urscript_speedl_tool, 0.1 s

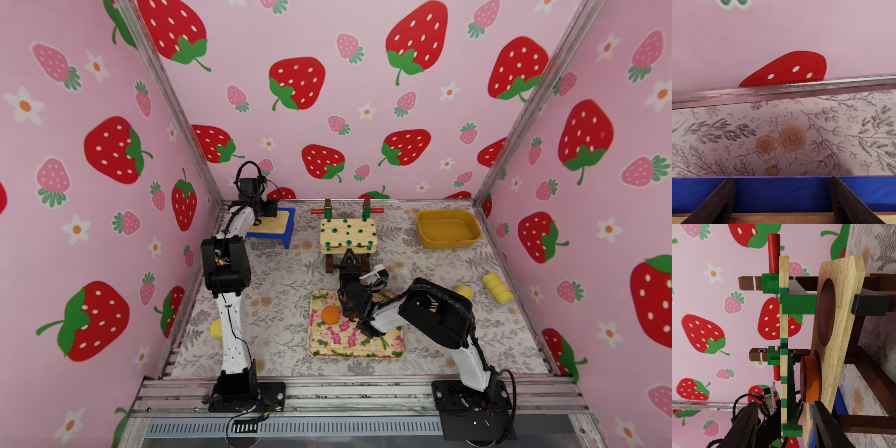R 40 744 484, -2 -3 100, 0 100 3, 42. L -279 791 746, 5 71 71, 100 1 -8, 71. Camera 893, 0 77 64, 100 0 0

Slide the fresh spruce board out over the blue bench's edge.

speedl(in_tool([0.000, 0.000, 0.000, 0.00, 0.00, 0.00]), a=5) # right
rq_move(142) # right
speedl(in_tool([-0.039, -0.001, -0.034, 0.00, 0.00, 0.00]), a=5) # left
rq_move(65) # left
